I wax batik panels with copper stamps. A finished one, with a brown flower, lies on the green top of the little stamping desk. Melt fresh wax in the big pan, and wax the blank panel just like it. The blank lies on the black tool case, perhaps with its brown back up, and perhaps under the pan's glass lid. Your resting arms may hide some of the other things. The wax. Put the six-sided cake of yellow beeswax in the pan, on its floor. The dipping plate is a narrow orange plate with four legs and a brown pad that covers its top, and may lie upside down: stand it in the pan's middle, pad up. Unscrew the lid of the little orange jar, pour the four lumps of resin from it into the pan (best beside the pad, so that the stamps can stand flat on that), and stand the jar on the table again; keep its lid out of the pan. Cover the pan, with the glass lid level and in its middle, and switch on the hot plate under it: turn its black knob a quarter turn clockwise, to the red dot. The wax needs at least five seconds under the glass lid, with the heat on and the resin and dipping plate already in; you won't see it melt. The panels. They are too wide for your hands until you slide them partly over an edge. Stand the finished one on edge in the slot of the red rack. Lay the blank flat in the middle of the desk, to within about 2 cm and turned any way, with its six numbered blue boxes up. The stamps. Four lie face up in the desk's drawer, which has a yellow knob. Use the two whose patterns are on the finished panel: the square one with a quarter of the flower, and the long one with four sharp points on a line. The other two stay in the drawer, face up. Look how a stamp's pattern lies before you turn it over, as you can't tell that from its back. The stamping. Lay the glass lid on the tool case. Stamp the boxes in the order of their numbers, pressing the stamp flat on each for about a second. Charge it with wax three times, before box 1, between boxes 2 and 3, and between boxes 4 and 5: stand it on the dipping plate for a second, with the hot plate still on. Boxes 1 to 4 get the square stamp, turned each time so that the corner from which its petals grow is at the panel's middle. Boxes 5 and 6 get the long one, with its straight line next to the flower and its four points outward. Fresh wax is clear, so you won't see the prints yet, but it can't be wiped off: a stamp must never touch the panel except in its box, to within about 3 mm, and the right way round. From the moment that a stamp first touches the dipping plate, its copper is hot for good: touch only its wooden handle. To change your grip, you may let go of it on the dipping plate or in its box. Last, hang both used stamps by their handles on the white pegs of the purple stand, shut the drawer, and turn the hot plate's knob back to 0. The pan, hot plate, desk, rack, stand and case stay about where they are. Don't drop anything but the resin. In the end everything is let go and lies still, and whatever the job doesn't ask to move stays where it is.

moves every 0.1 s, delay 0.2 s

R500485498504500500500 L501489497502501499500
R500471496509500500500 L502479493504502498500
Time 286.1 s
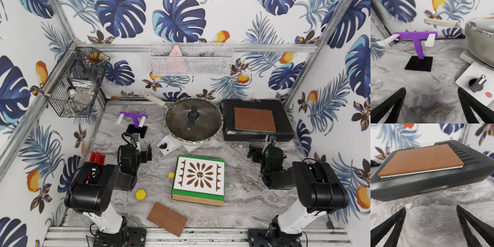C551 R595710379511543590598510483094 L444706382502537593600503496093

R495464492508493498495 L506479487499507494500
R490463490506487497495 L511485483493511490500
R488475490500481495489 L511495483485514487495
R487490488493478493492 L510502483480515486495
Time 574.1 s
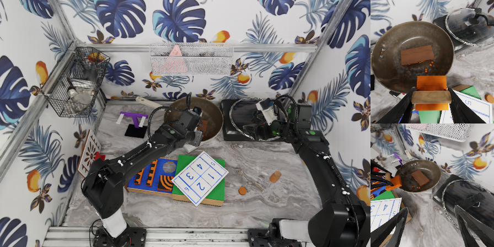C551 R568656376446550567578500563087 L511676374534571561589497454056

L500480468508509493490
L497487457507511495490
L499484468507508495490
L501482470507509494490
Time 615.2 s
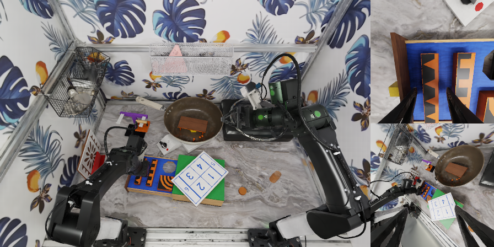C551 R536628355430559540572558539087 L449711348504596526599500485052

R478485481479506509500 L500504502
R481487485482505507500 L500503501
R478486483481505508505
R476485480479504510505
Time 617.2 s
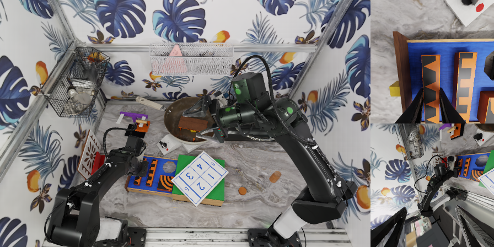C551 R503615340412546512545588486092 L448710348504596529599500486026

R497503506 L491460505517496498490
R498503505 L492456506520498495490
R498502504 L495454507522501492490
R499501502 L500458506523505488490
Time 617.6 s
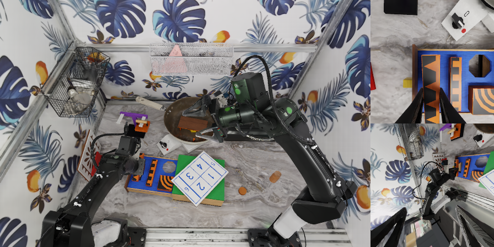C551 R503615340412546513545588486092 L447700349507590543599497489026

L506460506523509485490
L512459504524511484490
L517455504525512483490
L522451503527512483490
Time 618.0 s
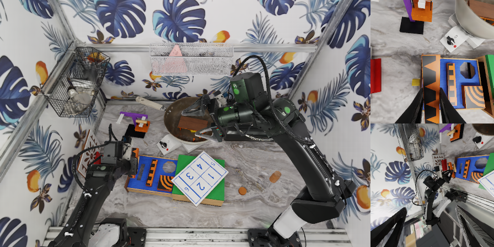C551 R503616341413547514545588486092 L444691349517579559599488489026

L524448502527511482490
L526445501527511482490
L527443500527510481490
L529440499527509481490
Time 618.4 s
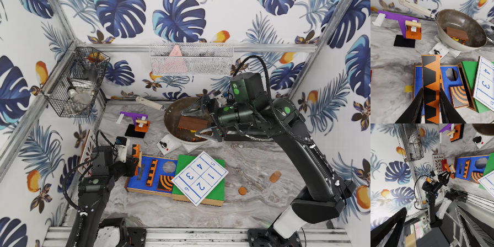C551 R503616341413547514545588486092 L448681348534562571594475478026

L530439497527508481490
L523449499522506486490
L523447498522506486490
L523443497524505486490
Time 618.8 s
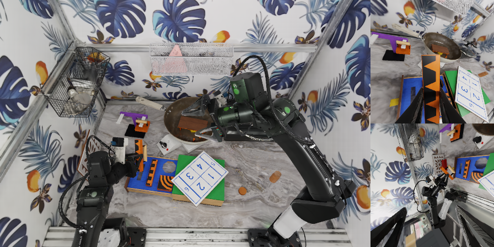C551 R503616341413547514545588486092 L455670347547540579587465466026

L519451497521504488490
L520446495522503487490
L520442496524502486490
L518447495522502487490
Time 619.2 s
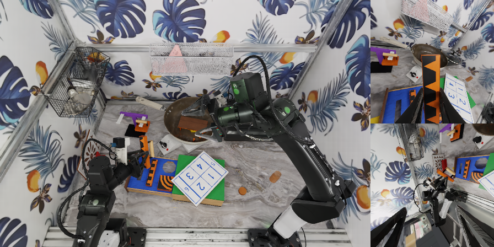C551 R503616341413547514545588486092 L462661346555522580580460456026

L518443494524502485490
L517438493525501483490
L515441493523501485490
L516437492524501483490
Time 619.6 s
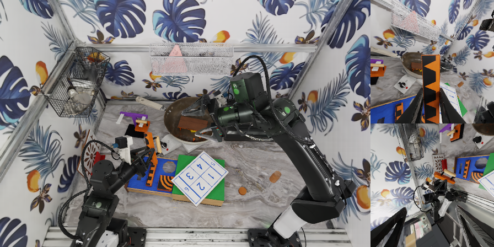C551 R503616341413547514545588486092 L469653344561506579573457447026

L515436493525501482490
L512444494522500484490
L511441492523501482490
L510437490524501480490
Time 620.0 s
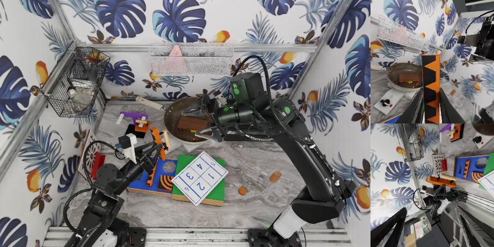C551 R503616341413547514545588486092 L477643343566488574564457436026

L508441489522501482490
L506443488522501482490
L501444487521500482490
L501446486520501483490
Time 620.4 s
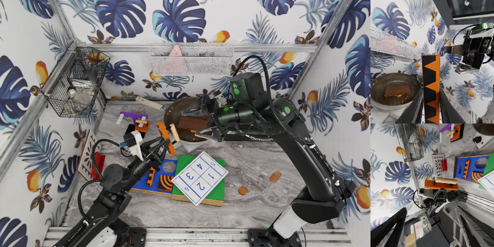C551 R503616341413547514545588486092 L484635343566472569557459429026

L499450486518501484490
L497453486516501486490
L496459483513501488490
L496462481512502489490
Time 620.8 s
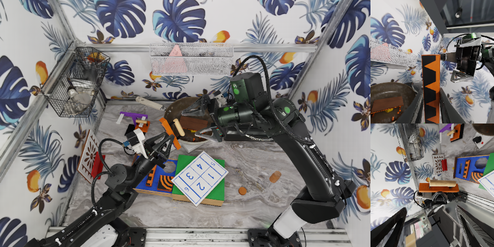C551 R503616341413547514545588486092 L488630344565460565552461424026

L497467481510503491490
L498471483508503492490
L499476483507503493490
L499477485506503494490
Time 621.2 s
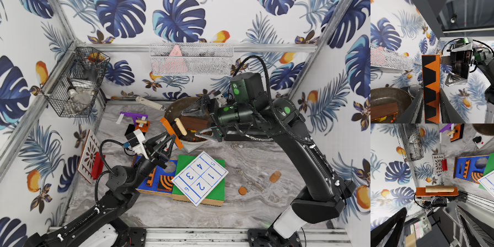C551 R503616341413547514545588486092 L489627342565455561549463421026

L496477487506501494490
L494478489506501494490
L494478489506500494490
L494478490506500494490
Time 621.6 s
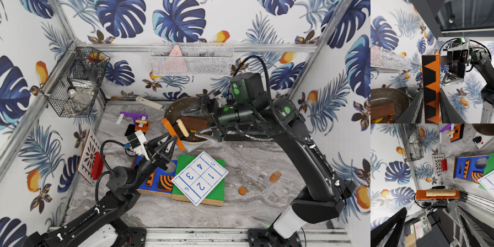C551 R503616341413547514545588486092 L490627340566454560547463420026

L493478490506500494490
L494479491505500494490
L495482493504500495490
L497487496503500497490
L498492499
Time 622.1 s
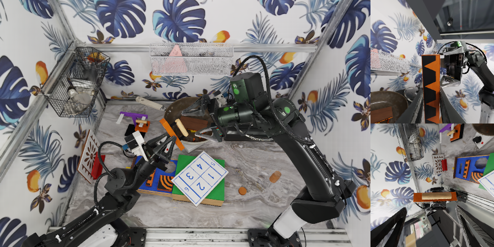C551 R503616341413547514545588486092 L489624338565450558545464418026

L499497500
hold
hold
hold
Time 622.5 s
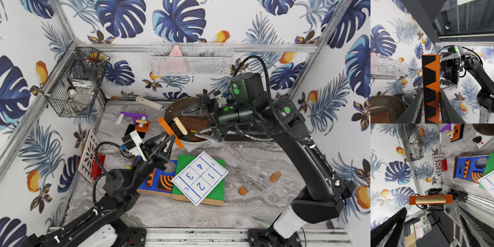C551 R503616341413547514545588486092 L489621337563447557544465418026

R498500500501501500500
R496501500502501499500
R495500498
R496498499502501500500
R498498501
R500498503
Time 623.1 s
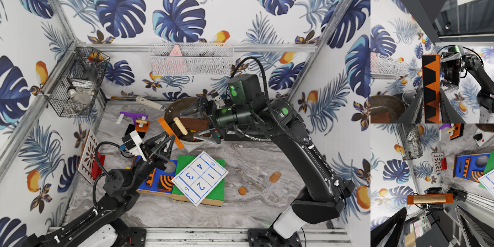C551 R501616339413547512546588487092 L489621337563447557544465418026

R497498507503503501500
R493496509504503502500
R489497509504503502500
R486499509504503502500
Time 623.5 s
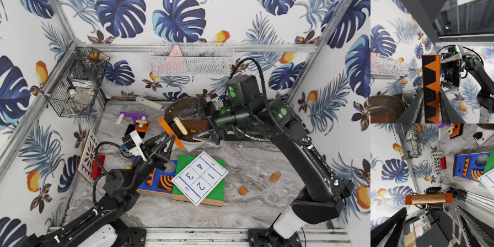C551 R500617339413548512546588486092 L489621337563447557544465418026

R488501510503503501500
R488504512502503501500
R488504513502503501500
R487507513502503500500
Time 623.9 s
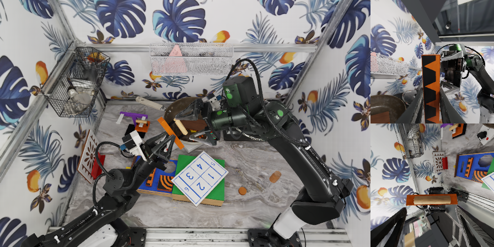C551 R498617339412547513545588488092 L489621337564448557545465418026

R487507512501503500500
R488508511
R489509509500502499500
R491508509
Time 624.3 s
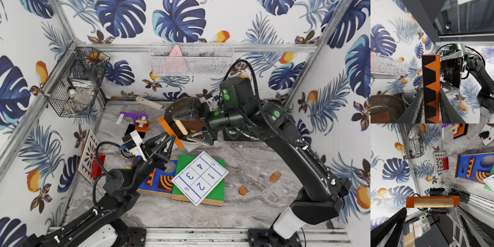C551 R496617339412546513545589488092 L489621337564448557545465418026

R493505509
R494504510
R494504510
R494504510
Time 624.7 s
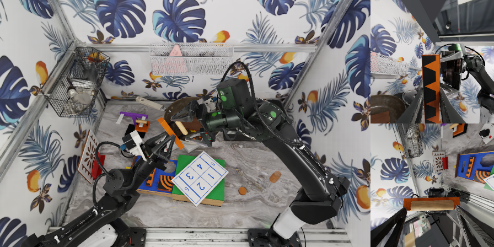C551 R495619339412547512545588488092 L489621337564448557545465418026

R494504510
R495503509
R497501506501501500460
R499499503501501500460
R500497501501500501460
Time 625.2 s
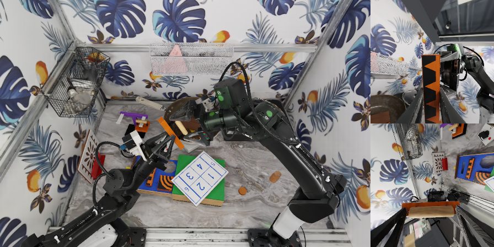C551 R493620341413547513546588487082 L489621337564448557545465418026

R501497500501500501460
R500497500501500501460
R501497500501500501460
R501497500
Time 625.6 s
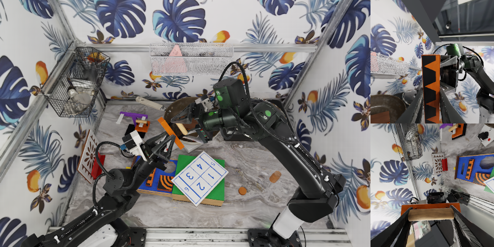C551 R493620341413548514546588487068 L489621337564448557545465418026

R500497500
R500497500
R500497500
R501497500
R501497500
R500498500
R500498500
R500498500
R500498500
R500498500
R500498500
R500498500
R500498500 L500499500500500500525
R500498500 L500499500500500500525
R504498498499499500490 L497506496499501501522
R508501494497498498490 L494514492497502502500
R513500493497498497490 L489525487496502503500
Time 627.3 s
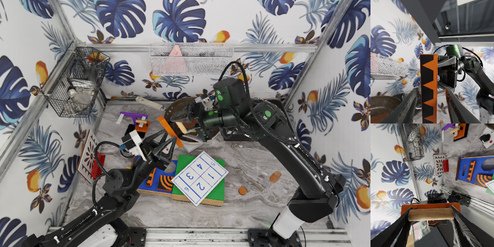C551 R493620342412546515545589488068 L489620337563447556544465417049

R516498490497498497490 L487539487494502505500
R520506504502500493490 L490550496489502513500
R522513515508502489490 L493556505484502519500
R519515516508502489490 L500553511483503520500
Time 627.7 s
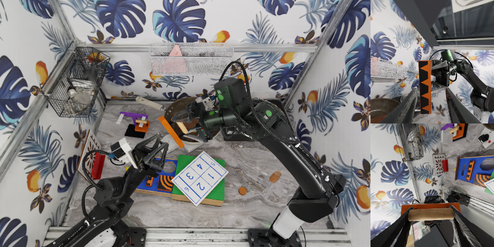C551 R494620342413547515546588488068 L482620330561442554543467416050

R515523523508502486490 L506558511482505522500
R513529529507503484490 L508558508482507522500
R512536536507504482490 L504554504484507521500
R509534527504503485490 L505543502487507516500
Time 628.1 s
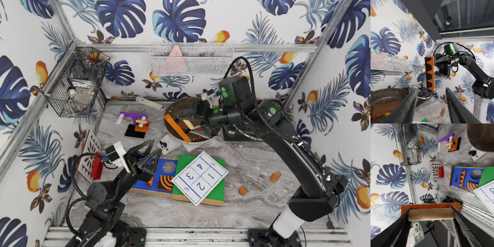C551 R498622348417551522551586496068 L477627330567455558549468419050

R510535527503503484490 L503538502489507516500
R511532529505503484490 L499533502492505517500
R512535536506504483490 L493528502494504519500
R511531528503503486490 L497521499496505515500
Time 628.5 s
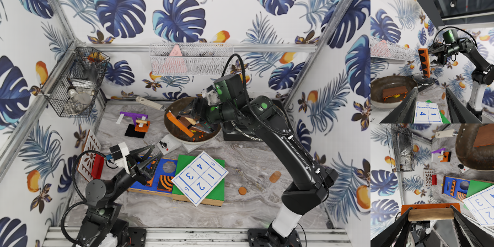C551 R500628357424558530561579500068 L476636332574470560551468420050

R511531529504504485490 L497522498496505515500
R511529531505504485490 L496526500495505516500
R512531537507505484490 L491527503495503518500
R513535541507505482490 L489528504495504519500
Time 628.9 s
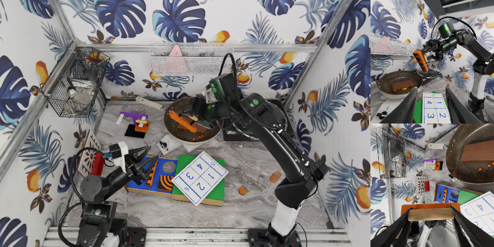C551 R502635366432564537569572503068 L473639332578481560555475420050

R514536543508506481490 L490531504494505520500
R513533542508506482490 L490534504494506519500
R514533541509506482490 L491534502494506519500
R514532542509506482490 L490533500495507519500
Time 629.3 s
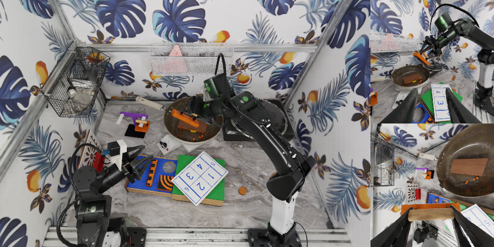C551 R504644378444569546579561505068 L468642335579495562560486422050

R513530541509506483490 L490531498495506518500
R513532542509506482490 L490530497495506517500
R513533542509506481490 L490531496495507517500
R514531539509506482490 L491528495495507516500
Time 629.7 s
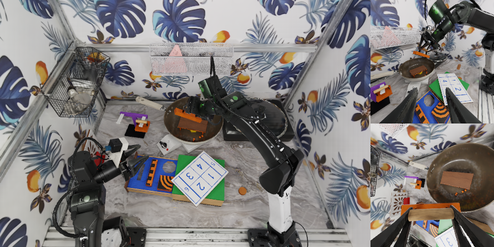C551 R506653389457572555587548505068 L463647337579512561561497421050

R514532538509507482490 L490527495495507517500
R514534538510507481490 L490526494496508517500
R513533534508507482490 L490523494496507516500
R512540533508507481490 L489524496495507516500
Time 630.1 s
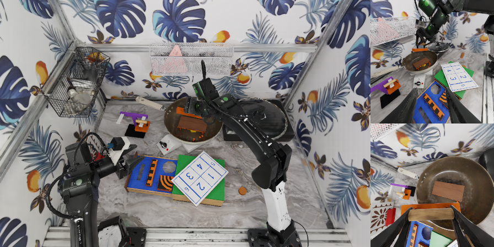C551 R508660400470571564594534505068 L459651339577526558558508419050

R512545532508508480490 L488524496494507517500
R511539526507507482490 L489521495494507515500
R509545519502506483490 L487522495494507516500
R507551512498504485490 L486525495493508518500
